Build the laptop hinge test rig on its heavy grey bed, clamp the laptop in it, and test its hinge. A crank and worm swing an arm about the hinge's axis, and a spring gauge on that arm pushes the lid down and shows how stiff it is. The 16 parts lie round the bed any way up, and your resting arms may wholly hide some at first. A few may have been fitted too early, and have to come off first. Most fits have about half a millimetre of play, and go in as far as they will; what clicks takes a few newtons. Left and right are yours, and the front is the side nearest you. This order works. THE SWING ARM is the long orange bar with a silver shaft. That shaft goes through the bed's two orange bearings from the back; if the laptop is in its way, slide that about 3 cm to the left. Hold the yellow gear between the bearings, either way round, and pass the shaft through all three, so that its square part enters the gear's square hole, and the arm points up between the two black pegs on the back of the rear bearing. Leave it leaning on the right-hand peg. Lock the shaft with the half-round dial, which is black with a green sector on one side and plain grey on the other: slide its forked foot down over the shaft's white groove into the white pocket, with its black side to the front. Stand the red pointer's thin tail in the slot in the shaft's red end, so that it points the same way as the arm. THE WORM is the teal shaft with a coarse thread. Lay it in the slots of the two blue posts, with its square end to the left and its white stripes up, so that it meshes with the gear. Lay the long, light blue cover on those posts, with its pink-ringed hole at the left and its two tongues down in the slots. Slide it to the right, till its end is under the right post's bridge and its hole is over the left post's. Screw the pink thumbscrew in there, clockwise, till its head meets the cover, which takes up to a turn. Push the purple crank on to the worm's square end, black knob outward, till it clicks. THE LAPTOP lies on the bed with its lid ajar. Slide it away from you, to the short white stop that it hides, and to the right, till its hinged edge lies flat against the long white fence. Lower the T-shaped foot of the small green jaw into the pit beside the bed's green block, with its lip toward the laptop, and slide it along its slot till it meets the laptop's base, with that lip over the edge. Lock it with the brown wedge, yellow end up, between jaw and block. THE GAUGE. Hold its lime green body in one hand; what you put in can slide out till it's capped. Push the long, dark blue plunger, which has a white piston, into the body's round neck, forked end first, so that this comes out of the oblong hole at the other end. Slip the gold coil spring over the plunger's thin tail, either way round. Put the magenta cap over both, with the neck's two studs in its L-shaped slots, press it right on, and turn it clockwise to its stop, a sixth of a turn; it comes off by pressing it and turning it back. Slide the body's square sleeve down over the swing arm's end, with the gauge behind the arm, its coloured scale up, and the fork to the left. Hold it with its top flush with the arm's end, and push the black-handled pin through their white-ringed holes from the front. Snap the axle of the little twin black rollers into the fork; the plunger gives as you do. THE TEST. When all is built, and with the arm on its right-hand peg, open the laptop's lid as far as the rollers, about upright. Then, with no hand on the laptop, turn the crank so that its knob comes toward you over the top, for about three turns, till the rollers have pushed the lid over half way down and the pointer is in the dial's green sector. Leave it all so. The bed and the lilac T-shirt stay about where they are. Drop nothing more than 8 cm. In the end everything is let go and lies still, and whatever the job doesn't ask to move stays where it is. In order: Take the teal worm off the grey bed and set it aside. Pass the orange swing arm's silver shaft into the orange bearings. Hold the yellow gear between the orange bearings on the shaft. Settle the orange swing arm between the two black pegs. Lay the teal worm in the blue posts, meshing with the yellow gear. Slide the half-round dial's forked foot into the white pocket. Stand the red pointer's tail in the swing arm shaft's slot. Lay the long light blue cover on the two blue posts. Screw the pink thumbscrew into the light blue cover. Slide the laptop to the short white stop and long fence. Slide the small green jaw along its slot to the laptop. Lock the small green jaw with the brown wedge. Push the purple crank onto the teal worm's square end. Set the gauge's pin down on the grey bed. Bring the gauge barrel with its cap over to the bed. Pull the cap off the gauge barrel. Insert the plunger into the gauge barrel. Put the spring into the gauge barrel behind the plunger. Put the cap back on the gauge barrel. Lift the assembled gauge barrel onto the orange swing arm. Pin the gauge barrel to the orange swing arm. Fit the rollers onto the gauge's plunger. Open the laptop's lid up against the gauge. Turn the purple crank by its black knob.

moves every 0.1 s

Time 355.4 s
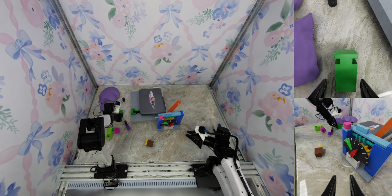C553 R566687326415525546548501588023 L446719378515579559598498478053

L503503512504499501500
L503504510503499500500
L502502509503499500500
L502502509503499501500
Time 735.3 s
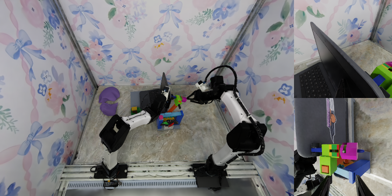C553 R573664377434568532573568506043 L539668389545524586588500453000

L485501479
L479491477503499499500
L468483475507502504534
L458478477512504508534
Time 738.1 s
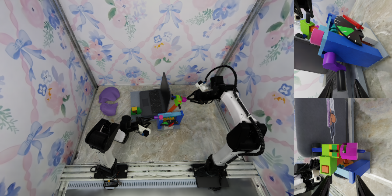C553 R573664377434568532573568506043 L509698354589518542502590457033

L485498516503488502500
L488498514503490501500
L490498511502492501500
L493498507502494501500
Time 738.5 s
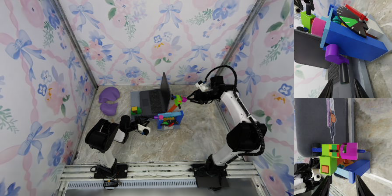C553 R573664377434568532573568506043 L506698357586518548504591459033

L496498503501497500500
L498499501
hold
hold
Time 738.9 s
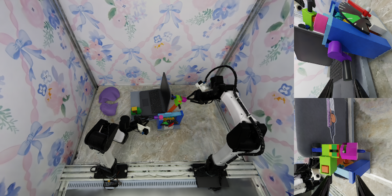C553 R573664377434568532573568506043 L505697357584518551505592460033

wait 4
L500502499
L500502499
L501502499
L501502498
L501502498
L501502498
L501501499
hold
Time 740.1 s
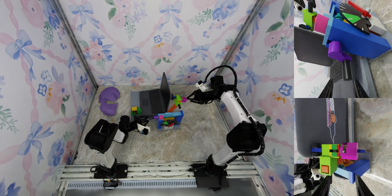C553 R573664377434568532573568506043 L505697357585517550505592460033

hold
L503503501
L506504503
L510504505
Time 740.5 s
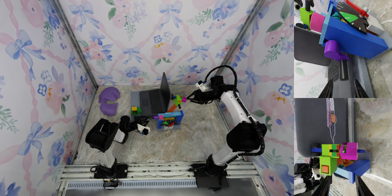C553 R573664377434568532573568506043 L506699357585519550504591458033

L512501507
L512497509
L508496510502498500500
L507496510502497500500
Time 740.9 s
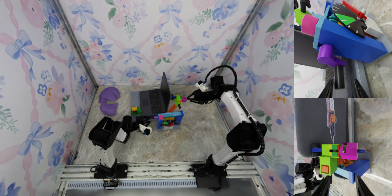C553 R573664377434568532573568506043 L509700358585519548504591458033

L507497510502497500500
L508500509
L507499509
L506497509502497500500
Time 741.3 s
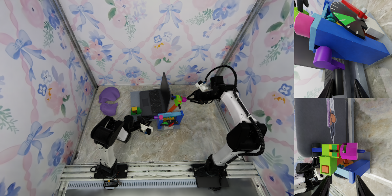C553 R573664377434568532573568506043 L511701358585520548503590457033

L504496508502498500500
L503495508502498500500
L502496507502498500500
L501496506
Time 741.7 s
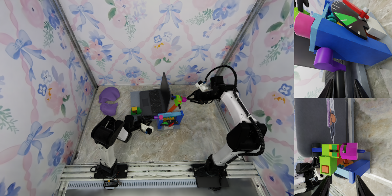C553 R573664377434568532573568506043 L511701359585519549504590458033

L501497506
L501497506
L501497505
L501499503
hold
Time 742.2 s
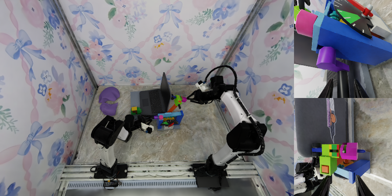C553 R573664377434568532573568506043 L511700360584519550504591459033

L500500501500500500473
L500500500500500500473
L500500500500500500486
L500502499499500501492
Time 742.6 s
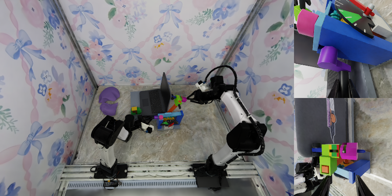C553 R573664377434568532573568506043 L511700361584518551505591459015

L500502499499500501492
L500502499499500501492
L500502499
L500502499
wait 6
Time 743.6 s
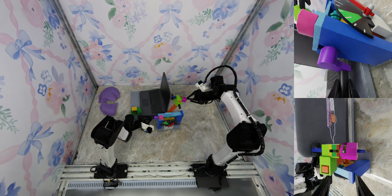C553 R573664377434568532573568506043 L511700361584519551505591459015

hold
hold
L499487510505499498490
L498473521509497497490
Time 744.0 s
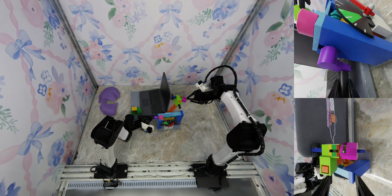C553 R573664377434568532573568506043 L511699362584519551505591459015

L499455525514498495490
L499440525518498493490
L504431513521502491490
L509425505522506490490
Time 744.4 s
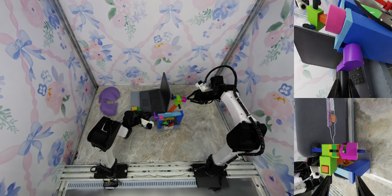C553 R573664377434568532573568506043 L511691366584514552506593465015

L513432496519509491490
L516436489516511491490
L518444481512513492490
L520452474508515493490
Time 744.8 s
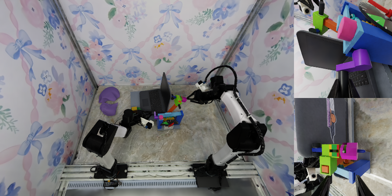C553 R573664377434568532573568506043 L511687364585516550504593464015

L520457477509514492490
L519460480510514492490
L519463483511513491490
L519463484511513491490
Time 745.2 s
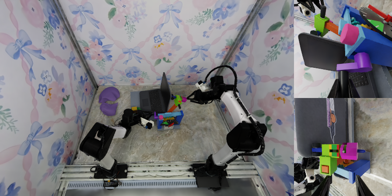C553 R573664377434568532573568506043 L512686363585517549503593463015

L519463484511513491490
L519463484511513491490
L519463484511513491490
L519463484511513491490
L520478467502515494490
L521494450494518498490
L519507443489517500490
L516523441484516502490
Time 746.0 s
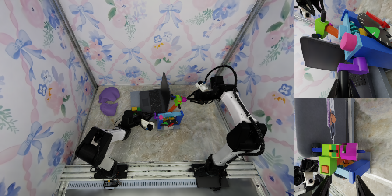C553 R573664377434568532573568506043 L512684358584519551503592461016

L513538442481515503490
L509552440477515506490
L505563442476513508490
L501573444474511511490
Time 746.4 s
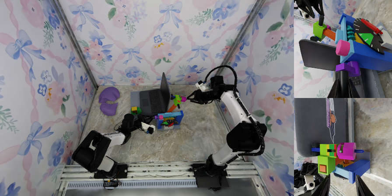C553 R573664377434568532573568506043 L512685353583519552504591460015

L496579453474508512490
L492584459474505514490
L492577465475504514490
L492564471478504512490
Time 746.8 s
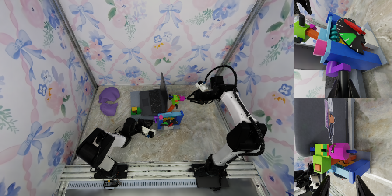C553 R573664377434568532573568506043 L513694350583525550502588453015

L492551471481505510490
L492550471481505510490
L492550471481505510490
L492550471481505510490
L492550471481505510490
L492550471481505510490
L486551494488497508490
L479552517494489507490
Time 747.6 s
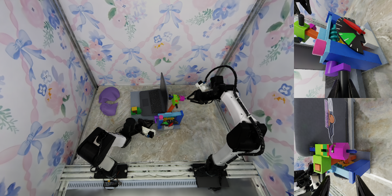C553 R573664377434568532573568506043 L513696350583524551502589454015

L479542529499487504490
L482522534504488502490
L483504533507489500490
L483491540510489498490
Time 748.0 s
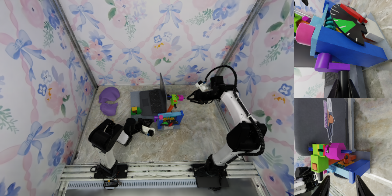C553 R573664377434568532573568506043 L512700356581521554505590457015

L485478543514490496490
L486464545518491494490
L489451542521493493490
L492440538523495491490
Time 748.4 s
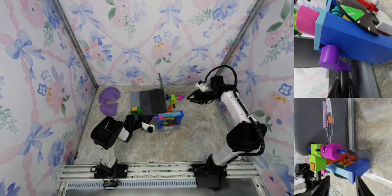C553 R573664377434568532573568506043 L511698363582518555505592462015

L492444532521495491490
L492449526519494491490
L492452523518494491490
L492452523518494491490
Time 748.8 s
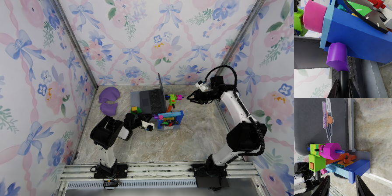C553 R573664377434568532573568506043 L511697364582517554505593463015

L493452523518494491490
L492452523518494491490
L492452523518494491490
L493452523518494491490
L500434518521500490490
L507416513524506488490
L511414505522510489490
L515415497522512489490
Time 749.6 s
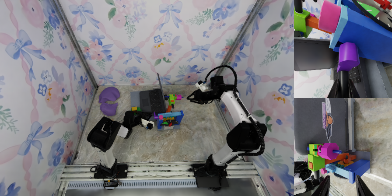C553 R573664377434568532573568506043 L511693366583518553505592462015

L517427486518514490490
L519437477515516490490
L520448468511518491490
L522457460507520492490
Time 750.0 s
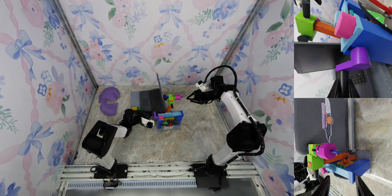C553 R573664377434568532573568506043 L511688364583519552504592461016

L522471453502521493490
L521486446497521495490
L521490451497521495490
L521493456497521495490
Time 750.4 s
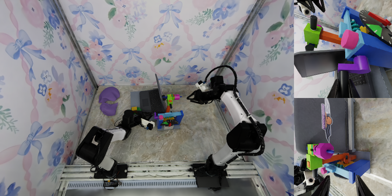C553 R573664377434568532573568506043 L512685360584519551503592460015

L520496462497520495490
L520496463498520495490
L520496463498520495490
L520496463498520495490
L520496463498520495490
L520496463498520495490
L516508461494516498490
L511519458490512501490
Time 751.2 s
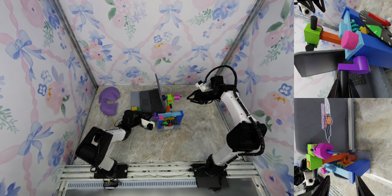C553 R573664377434568532573568506043 L512684359583519552504592460015

L509530453488511503490
L506542451485510504490
L503552457484508506490
L500558462483505507490
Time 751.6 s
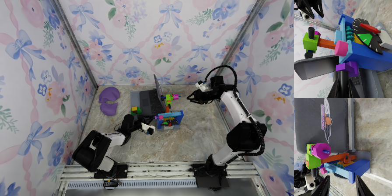C553 R573664377434568532573568506043 L512686352584519552504592461015

L496561474484502507490
L493562485485499507490
L491551500490496505490
L490534507496495502490
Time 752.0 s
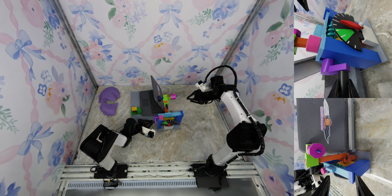C553 R573664377434568532573568506043 L512697351582524552502589455015

L490523514500495500490
L489516522502495499490
L491505527505496498490
L492494532508496497490
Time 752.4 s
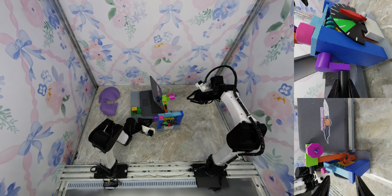C553 R573664377434568532573568506043 L512700357582521554504591458015

L494482532510497496490
L495471533513498494490
L498462529514500494490
L501454526515502493490
